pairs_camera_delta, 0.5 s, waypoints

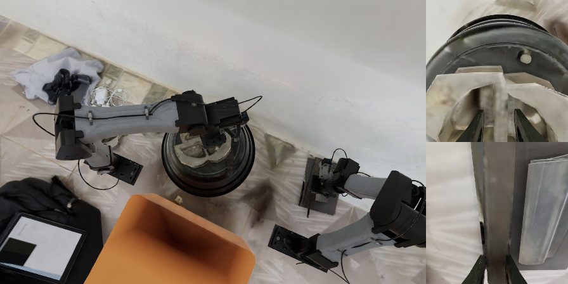R 434 193 918, -2 23 97, 96 28 -5, 24. L 8 -24 690, 21 15 97, 32 93 -21, 36. Camera 997, 0 -22 -98

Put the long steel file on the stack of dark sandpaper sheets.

R: position x=+8 y=+6 z=+23 rotation rx=-0.2 ry=+0.4 rz=-0.1 grip=-24 | L: position x=-27 y=-17 z=-49 rotation rx=+0.3 ry=-0.3 rz=-1.0 grip=+1
